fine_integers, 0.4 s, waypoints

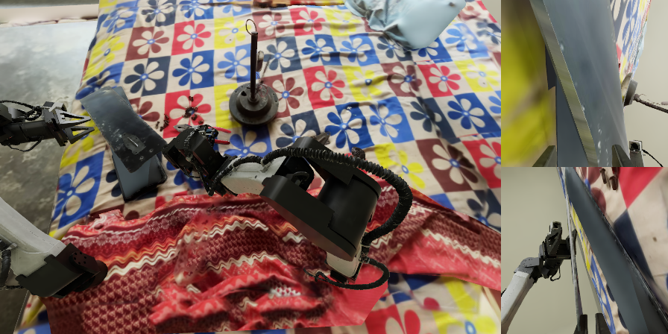R 318 156 92, 45 82 -35, -27 -25 -93, 6. L 445 448 44, 48 -77 -42, 27 -33 91, 41. Camera 60 -72 577, 37 -3 -93, -4 -100 2
31778,15550,9236,-18425,5895,-2595,637,44514,44766,4427,19234,6019,3175,4065

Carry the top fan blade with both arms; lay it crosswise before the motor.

31780,15457,8842,-18601,5973,-2540,0,46027,43247,4132,19276,5968,3260,4020
